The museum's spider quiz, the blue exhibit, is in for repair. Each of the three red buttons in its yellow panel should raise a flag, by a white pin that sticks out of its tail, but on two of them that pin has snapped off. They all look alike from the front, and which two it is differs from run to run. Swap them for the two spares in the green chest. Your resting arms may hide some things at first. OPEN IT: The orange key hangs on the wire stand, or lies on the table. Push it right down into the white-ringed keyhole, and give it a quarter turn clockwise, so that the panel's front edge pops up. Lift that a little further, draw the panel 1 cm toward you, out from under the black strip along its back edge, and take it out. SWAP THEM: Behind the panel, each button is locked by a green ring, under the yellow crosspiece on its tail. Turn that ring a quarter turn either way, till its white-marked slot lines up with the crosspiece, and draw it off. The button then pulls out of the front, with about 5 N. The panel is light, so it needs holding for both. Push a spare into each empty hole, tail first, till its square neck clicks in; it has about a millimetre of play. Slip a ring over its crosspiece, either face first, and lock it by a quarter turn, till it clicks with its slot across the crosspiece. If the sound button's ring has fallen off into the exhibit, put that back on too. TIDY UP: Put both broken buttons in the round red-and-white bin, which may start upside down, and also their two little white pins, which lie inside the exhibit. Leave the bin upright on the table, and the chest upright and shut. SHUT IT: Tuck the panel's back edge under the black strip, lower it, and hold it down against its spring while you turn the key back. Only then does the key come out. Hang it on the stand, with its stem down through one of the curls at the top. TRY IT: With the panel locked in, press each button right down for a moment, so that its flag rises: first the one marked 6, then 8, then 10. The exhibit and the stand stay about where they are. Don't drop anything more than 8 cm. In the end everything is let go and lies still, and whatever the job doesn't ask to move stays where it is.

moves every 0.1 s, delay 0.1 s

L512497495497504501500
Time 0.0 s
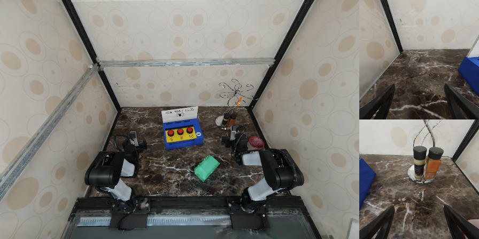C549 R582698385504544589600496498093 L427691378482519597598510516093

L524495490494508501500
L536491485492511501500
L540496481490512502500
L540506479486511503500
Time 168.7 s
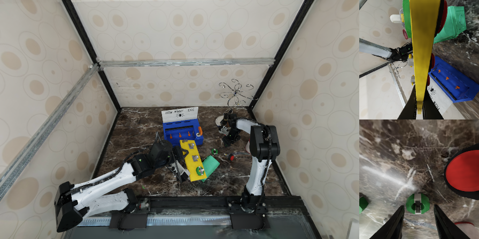C549 R584717378501600500586499551055 L509661334573550547444583500007

hold
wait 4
R496490498500499502500
R492480497501499503500
R486469492503499506500 L500499500493496496492
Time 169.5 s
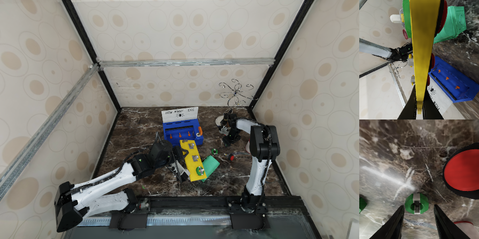C549 R584717378502600500586498551056 L509661334573550547444583500007

R480457488505499509500 L500499500487491492492
R476453487507499511500 L500499500483489489492
R472453483506499513505 L500500500477485485492
R470458479505499514505 L500500500472481482492
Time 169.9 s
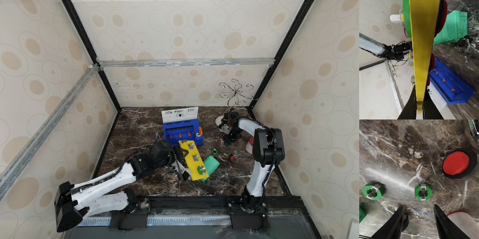C549 R581708376497600505586500551057 L509661334573550547449585488007

R468461476504499514500 L500500499468479479492
R467460476504499514500 L500500500466478478492
R467458477504499514500 L500500500465477477492
R468459477504499514500 L500500500465477477492
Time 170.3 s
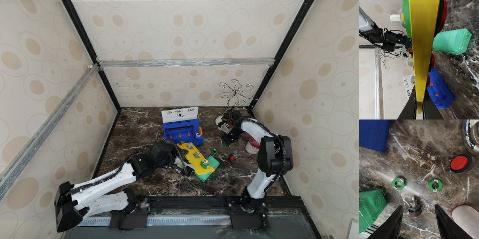C549 R573697370487599510585506552060 L509661334573550547471585456007

R469459476504499514500 L500500500464477477492
R469459475504499514500 L500500500464476476492
R469459475503499513500 L500500500464476477492
R468460475503499513506 L500500500464477476492
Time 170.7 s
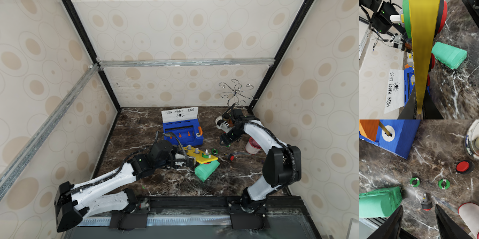C549 R565686365476596516584512554060 L509661334573550548501569428007

R467460475503499513506 L500500501464476476492
R468459476504500513500 L500499500464477477492
R468457477505500514500 L501499499464477476492
R467455479505500514500 L500499500464477476492
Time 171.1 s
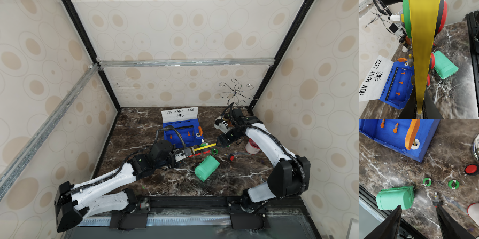C549 R558677359469593518582517555065 L509661334572550548528543414007

R467455480505500514500 L501499500464477476492
R465454482506500515500 L501499500464477476492
R464454482507500515500 L501499499464477476492
R464454482507500515500 L501499499465477477492
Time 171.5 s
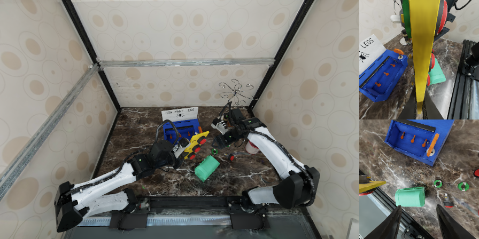C549 R548667351459589520579524556065 L509660334572550548555500417007

R462454484508500516506 L501499499465477477492
R460455487509501517506 L500499500465477477492
R461457489509501518500 L500499501466478478492
R471463496508502515500 L500499501475484483492
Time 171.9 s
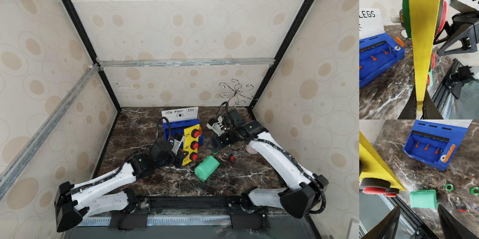C549 R537659345450583523576530558071 L509660335572550548568462437007

R473469500508502514500 L501499500480487486492
R473473501508501513500 L501498500484489489492
R472475500509500512500 L501498500486490490492
R476477501509501511500 L500498501488492491492
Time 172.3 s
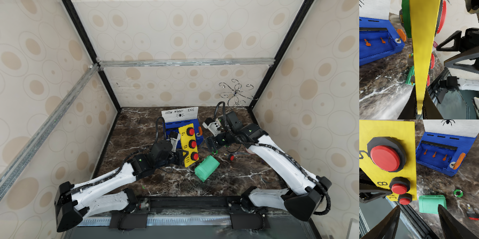C549 R530655343444579525574534558071 L509661335572550548569443455007

R481480502508501510500 L500499501490493493492
R484481503507502509500 L500498500492495494492
R489482503507501508500 L501498500495496496492
R490484503507501507500 L500499500497498498492
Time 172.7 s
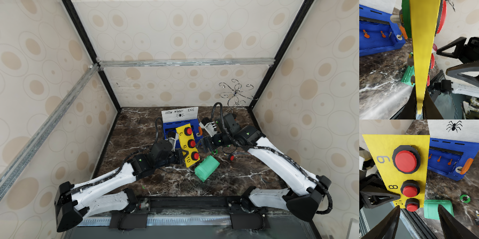C549 R524652342439574528572537559071 L509661335572550548568434468007

R490486504507501506500
R488487503507500506500
R488487504507500507500
R490487504506500506500
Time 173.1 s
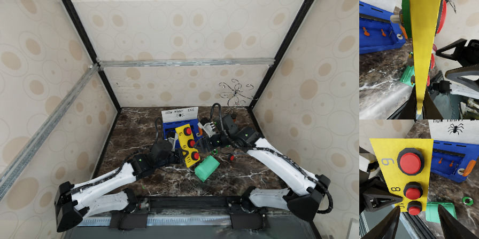C549 R522653342438573529571538559071 L509661335572550548567432470007

R492486504506500506500
R494485503506500505500
R495486503506500505500
R495487503505499505500
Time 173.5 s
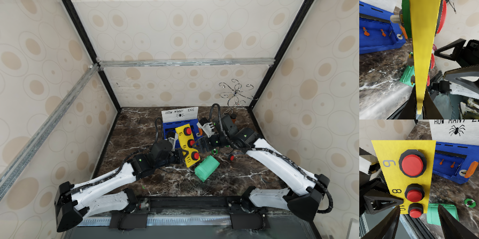C549 R521653342437572529571538559071 L509660335572550548567432470007

R495487502505499505500
R496487502505499504500
R498490501504500503500
R499494500
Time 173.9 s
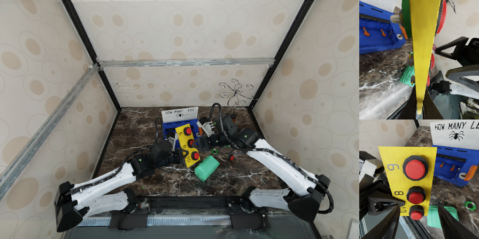C549 R520651343435569532570538561071 L509660335572550548567432470007

R500497500
hold
R500502500
R500502500
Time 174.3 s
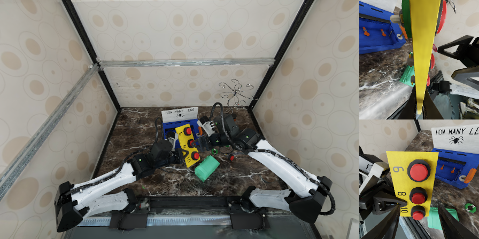C549 R519649343433567533569538561071 L509660335572550548567432470007

R500502500
R500502500
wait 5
R497506500498500500500
R493510501
R489513502497500501500
R487512504498500502500
R488508505498501503500
R490505505
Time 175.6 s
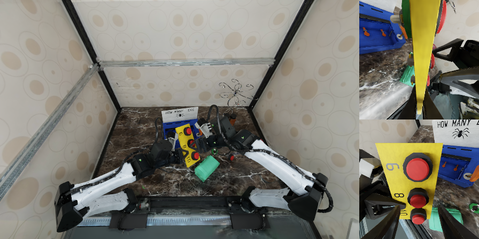C549 R517653343434568531569540560071 L509660335572550548567432470007

R490503505
R491504505
R493503505
R493504505
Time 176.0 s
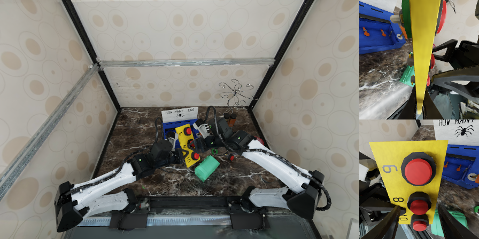C549 R515655343433568530569542559071 L509660335572550548567432470007

R493504505
R494503504
R496502504
R498500503
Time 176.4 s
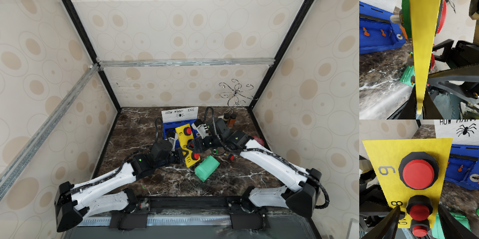C549 R513656344433567530569542559071 L509660335572550548567432470007

R498500503
R499500503
R499500502
R499500502
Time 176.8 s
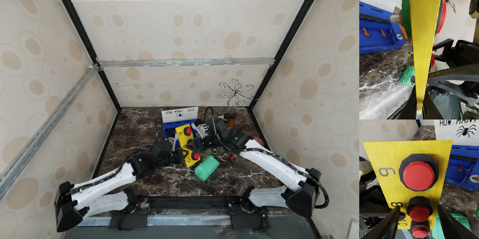C549 R513656344432567530569542559071 L509660335572550548567432470007

hold
hold
hold
hold
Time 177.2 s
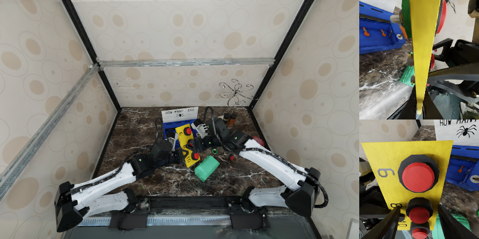C549 R513657345432567530568542559071 L509660335572550548567432470007

hold
R500499500500500500460
R500499500500500500460
R500499500500500500478
R500499500500500500487
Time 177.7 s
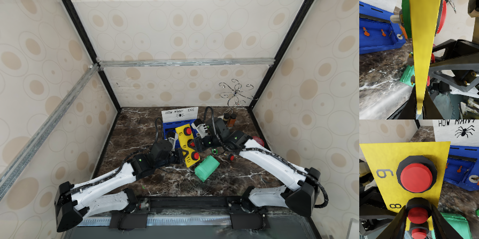C549 R513657345433567531569542559044 L509660335572550548567432470007

R500499500500500500487
R500499500500500500487
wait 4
R503497500
R506495500
R509492498
R511488496
R516483494
R520478492
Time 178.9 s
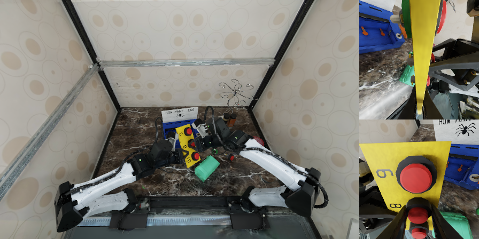C549 R513657345433568530569543558044 L509660334573550547567432470007

R523476490 L499502502
R525475489 L496506502499498502492
R520482491 L494509503498497503492
R513489493 L496507501498498502492
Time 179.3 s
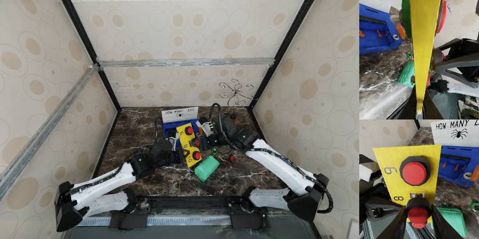C549 R518651343432567530569543558044 L510658334574548547565431468007

R506495495 L498505500
R504496496 L500504499
R503494497 L501503499
R503493498 L501502499
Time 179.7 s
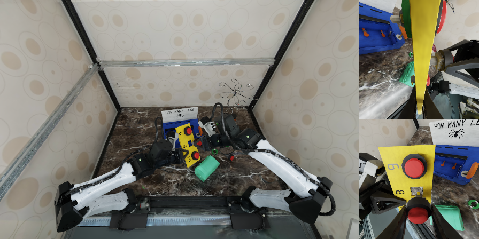C549 R520650342433568530570543557044 L509659335572550548567432470007

R502493498 L501502499
R502493499 L501502499
R501495498 L501502499
R500498499 L501502499
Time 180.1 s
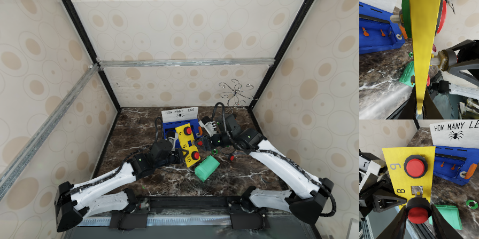C549 R521649342433568531569542559044 L509660335572550548567432470007

hold
hold
hold
hold
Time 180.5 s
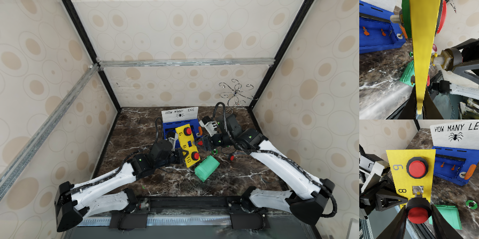C549 R521648342433567531569542559044 L509660335572551548567432471007

hold
R509504503498504498490
R519508506497508496490
R531513510495512494490
R540516511494514492490
R538518509494513492490
R539521508493513491490
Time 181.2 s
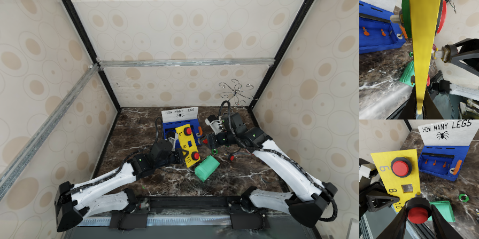C549 R530650345439570536576541550044 L509660335572550548567432471007

R541524507493512491490
R545526508493512490490
R546528507493512490490
R545529506492511490490
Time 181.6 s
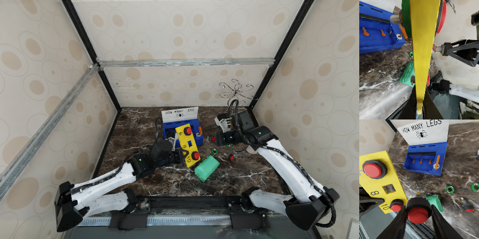C549 R540653349447575540584539538044 L509660335572550548567432471007

R546529506492510490490
R533524503493507492490
R532526503493506492490
R534528503492506492490
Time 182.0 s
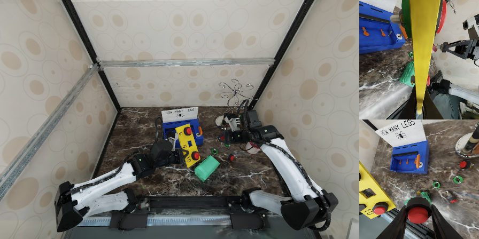C549 R555657353457579543590535525044 L509660335572550548567432471007

R542532506490509491490
R531528503491506493490
R530527502491505493490
R534527503491506493490
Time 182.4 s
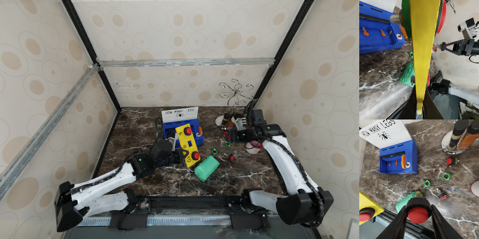C549 R565661356465583544594532515044 L509660335572550548567432471007

R542529505491509492490
R532526502492506493490
R531525502492506493490
R534526503491507493490
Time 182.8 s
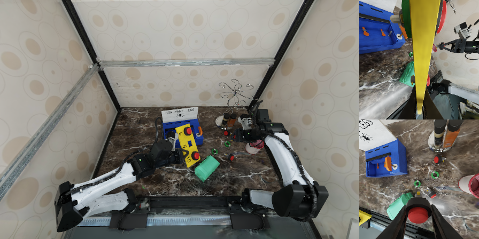C549 R576665359473586543596527506044 L509660335572550548567432471007

R542529505490509493490
R533524503492507494490
R532521504493507494490
R534519506494507493490
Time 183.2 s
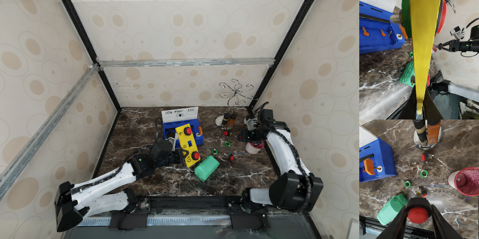C549 R587671361480590539597523496044 L509660335572550548567432471007

R541521510493509492490
R534517508495507493490
R534514509495508493490
R537514509495509492490
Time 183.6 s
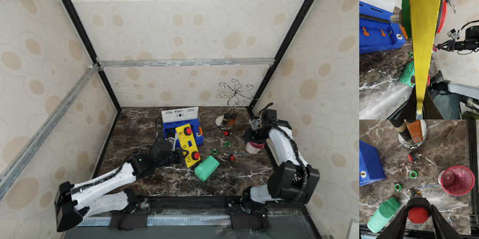C549 R597675363488593535597518487044 L509660335572550548567432471007

R544517512494512491490
R543520511493512491490
R538518508493511492490
R533514507494511493490
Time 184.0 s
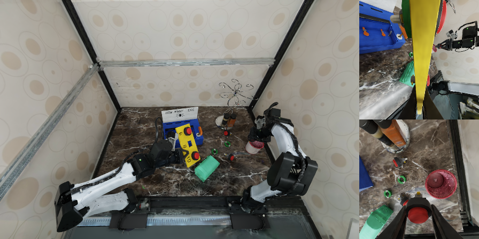C549 R608679367497595532597511476044 L509660335572550548567432471007

R528512505495510493490
R522510503495509495490
R519510501495508495490
R517510501495508496490
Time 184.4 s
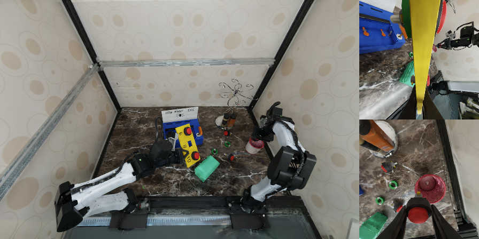C549 R615681369503595530595506470044 L509660335572550548567432471007

R516510500495507496490
R515510500495507497490
R515510500495507497490
R514509500496507497490
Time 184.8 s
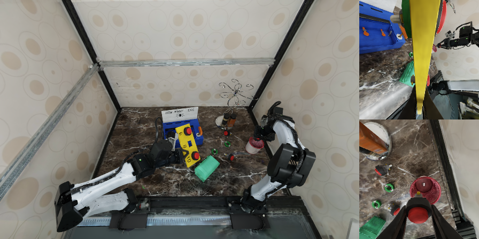C549 R618682370507596528594503466044 L509660335572550548567432471007

R512509498496507497490
R510508498496506498490
R508508498496505498490
R507508497496504498490
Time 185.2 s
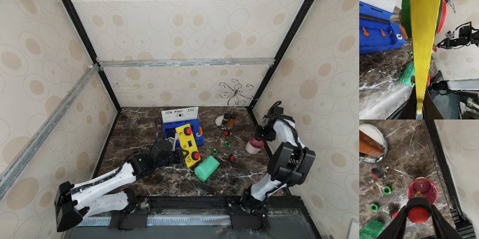C549 R620683371509596527593502464044 L509660335572550548567432471007

R505508496496504499490
R505507496497504499490
R505507496497504499490
R504507497497503499490
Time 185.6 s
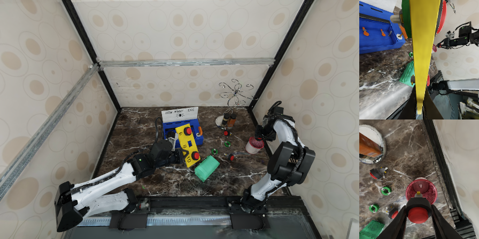C549 R621683371510596526593501462044 L509660335572550548567432471007

R502506497497502499490
R501504498
R500502498
R499501499
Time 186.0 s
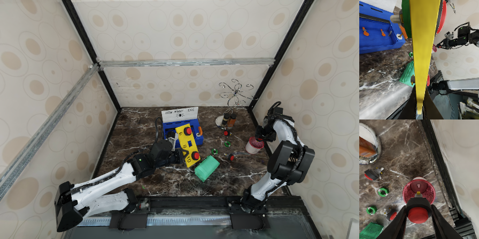C549 R622684370511596524592499460044 L509660335572550548567432471007

R498501499
R498501499
R498501499
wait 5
R499510501
R498519504500499501490
R499526506
R500526508
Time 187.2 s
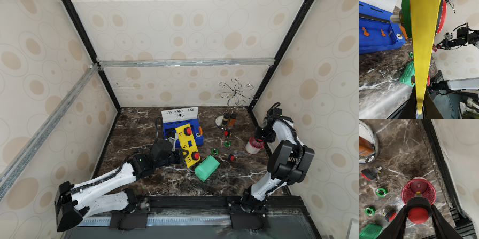C549 R622686370511597523592499460044 L509660335572550548567432471007

R501520510
R501514511503499499490
R500510510503499499490
R500509508503499499490
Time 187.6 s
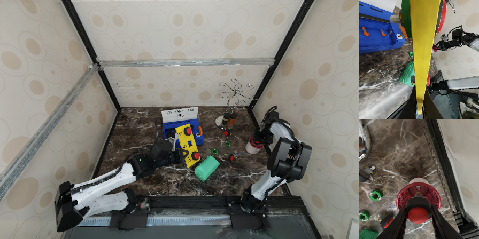C549 R622694370511597521592499460044 L509660335572550548567432471007

R499510506
R499510506
R500511506
R500510506
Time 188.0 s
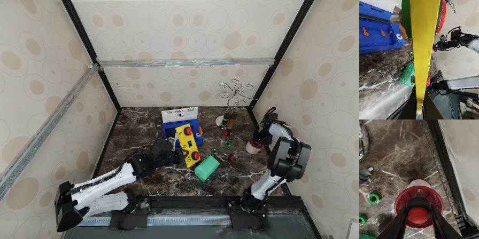C549 R622697371511597522592499460044 L509660335572550548567432471007

R499507505
R499504505
R499502504501499500514
R499502504501499500511
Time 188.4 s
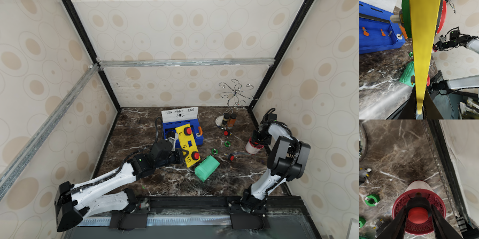C549 R623698372511597523592499460045 L509660335572550548567432471007

R499502503501499500508
R499502503
R498502503
R498502502
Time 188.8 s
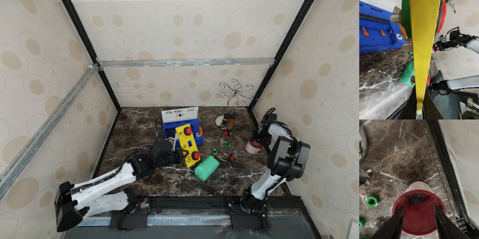C549 R623698372511597524592499460055 L509660335572550548567432471007

R498502501
hold
hold
hold
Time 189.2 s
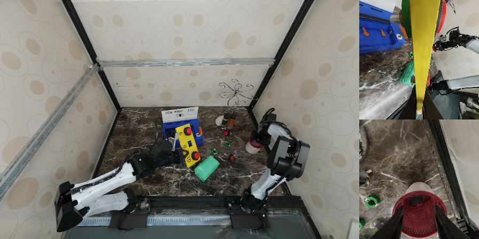C549 R623699373511596524592499460055 L509660335572550548567432471007

hold
R499490499
R499480498
R499468495502498501500
R499456495504496500500
R495455493509491500500
R490457491513486501500
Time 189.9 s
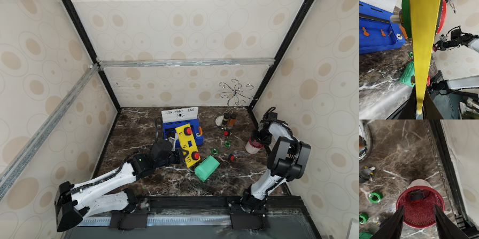C549 R622696372510597522592499461055 L509660335572550548567432471007

R487467488515482502500
R483478485515480503500
R480486487515478502500
R479487490517478502500
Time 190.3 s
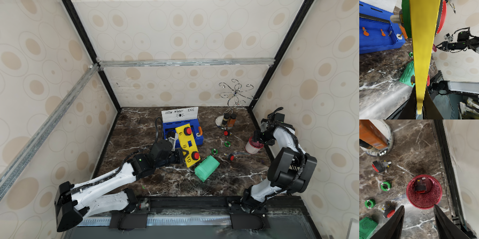C549 R618687367503594535597506476055 L509660335572550548567432471007

R479488491519477502505
R479489492520477502505
R478491492521477501505
R476493492521477501500
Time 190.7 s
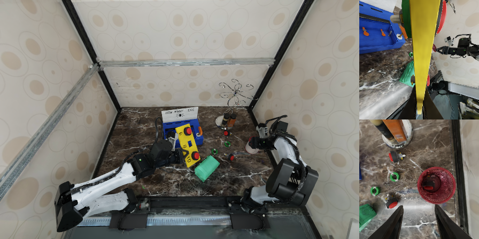C549 R612688361493589545599511494059 L509660335572550548567432471007

R476496491522477501500
R476497492522476501500
R476499492522476501500
R475500492522476501500
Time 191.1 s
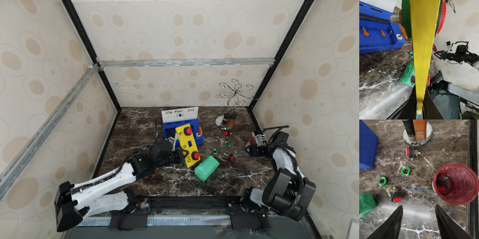C549 R604692355479580556598514517061 L509660335572550548567432471007

R476503492523476501500
R476505491523476501500
R477507492524476501505
R479506494523477501505
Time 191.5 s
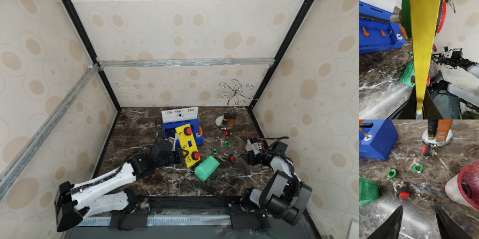C549 R598697350466572560592514536061 L509660335572550548567432471007

R485501498520482501500
R488500500518484501500
R490500500517486500500
R489502498515487501500
